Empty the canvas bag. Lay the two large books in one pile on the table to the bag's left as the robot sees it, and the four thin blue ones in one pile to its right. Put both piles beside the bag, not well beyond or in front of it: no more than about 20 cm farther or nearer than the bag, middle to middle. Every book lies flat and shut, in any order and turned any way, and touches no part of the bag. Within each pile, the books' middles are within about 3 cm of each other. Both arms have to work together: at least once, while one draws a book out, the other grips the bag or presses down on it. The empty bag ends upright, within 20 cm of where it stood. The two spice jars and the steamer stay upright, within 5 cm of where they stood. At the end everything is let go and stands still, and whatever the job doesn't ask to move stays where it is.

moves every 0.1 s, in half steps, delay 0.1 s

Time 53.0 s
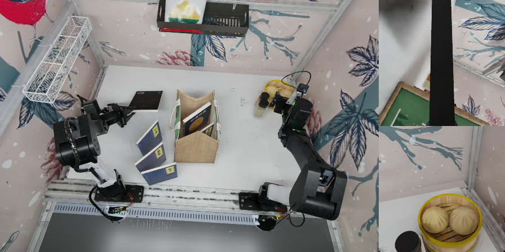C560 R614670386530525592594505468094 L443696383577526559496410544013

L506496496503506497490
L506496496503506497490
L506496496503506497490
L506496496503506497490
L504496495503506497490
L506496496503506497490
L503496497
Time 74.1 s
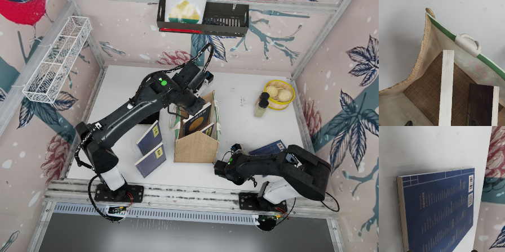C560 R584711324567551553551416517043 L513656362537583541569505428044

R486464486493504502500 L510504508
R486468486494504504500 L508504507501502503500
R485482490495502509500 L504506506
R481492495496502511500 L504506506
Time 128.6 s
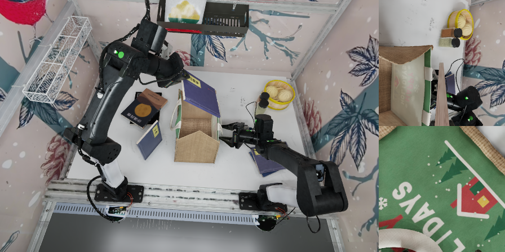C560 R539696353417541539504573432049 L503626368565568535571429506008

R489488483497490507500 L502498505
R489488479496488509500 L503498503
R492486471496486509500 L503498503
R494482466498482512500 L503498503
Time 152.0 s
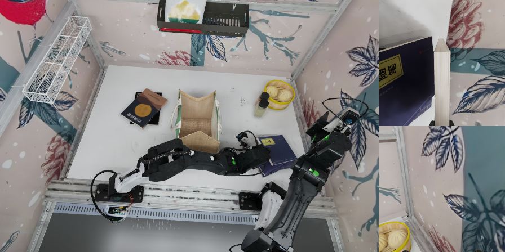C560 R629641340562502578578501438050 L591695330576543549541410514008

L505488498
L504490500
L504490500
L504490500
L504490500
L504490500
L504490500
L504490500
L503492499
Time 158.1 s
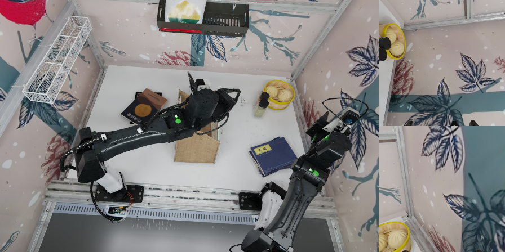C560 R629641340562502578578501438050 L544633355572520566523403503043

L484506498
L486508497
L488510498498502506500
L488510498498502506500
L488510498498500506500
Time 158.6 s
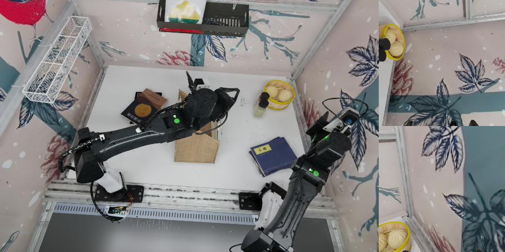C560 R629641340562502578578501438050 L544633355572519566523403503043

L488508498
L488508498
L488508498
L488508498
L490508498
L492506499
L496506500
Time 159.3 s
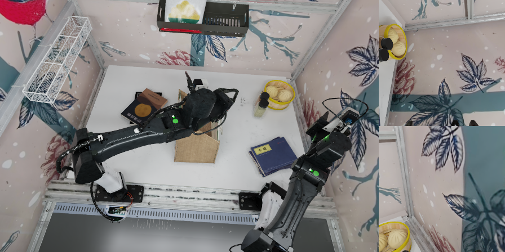C560 R629641340562502578578501438050 L542633355572521566524403504043

L498506499
hold
hold
hold
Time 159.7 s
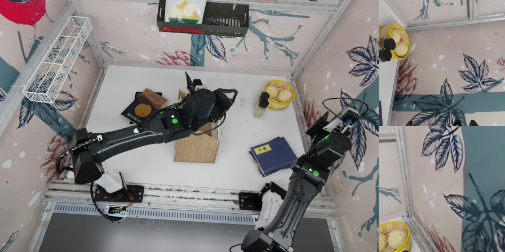C560 R629641340562502578578501438050 L542634355572522566525403504043

hold
hold
hold
hold
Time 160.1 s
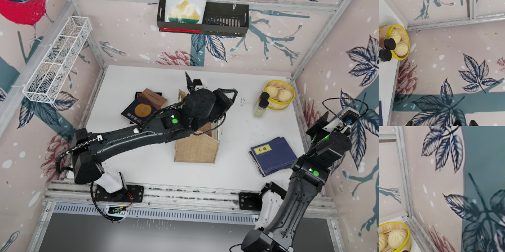C560 R629641340562502578578501438050 L542634355572522566525403504043

hold
hold
hold
hold
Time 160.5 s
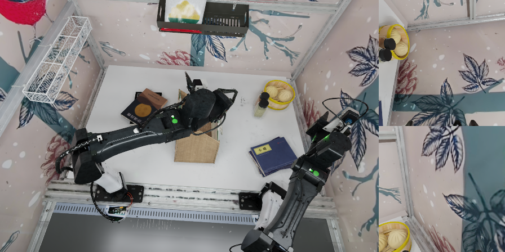C560 R629641340562502578578501438050 L542634355572522566525403504043

hold
hold
hold
hold
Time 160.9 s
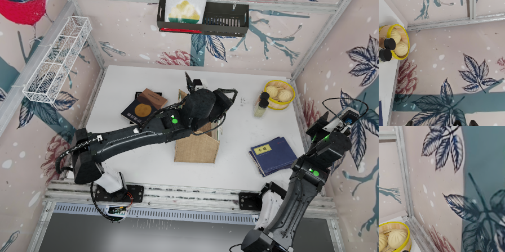C560 R629641340562502578578501438050 L542634355572522566525403504043

done
